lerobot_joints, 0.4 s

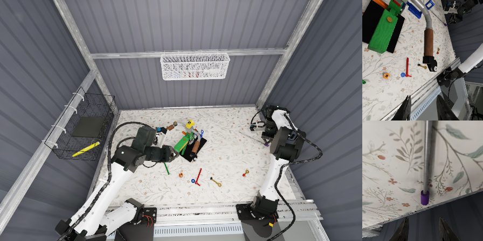R joints -20 132 114 -77 16 -72, 385 -494 58, -18 -22 -96, 80 -60 -1, 39. L joints -28 61 69 -57 30 -27, 197 102 275, 26 -71 -66, -31 -70 64, 34. Camera -118 74 898, 64 -1 -77, -3 -100 -1
{"right_j1.pos": -19.8, "right_j2.pos": 132.3, "right_j3.pos": 114.2, "right_j4.pos": -77.5, "right_j5.pos": 16.3, "right_j6.pos": -72.3, "right_grip.pos": 42, "left_j1.pos": -28.1, "left_j2.pos": 61.1, "left_j3.pos": 68.7, "left_j4.pos": -57.0, "left_j5.pos": 30.4, "left_j6.pos": -27.3, "left_grip.pos": 36}

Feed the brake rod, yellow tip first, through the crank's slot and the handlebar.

{"right_j1.pos": -19.9, "right_j2.pos": 132.1, "right_j3.pos": 114.8, "right_j4.pos": -77.2, "right_j5.pos": 14.2, "right_j6.pos": -71.8, "right_grip.pos": 41, "left_j1.pos": -28.1, "left_j2.pos": 61.1, "left_j3.pos": 68.7, "left_j4.pos": -57.0, "left_j5.pos": 30.4, "left_j6.pos": -27.3, "left_grip.pos": 37}
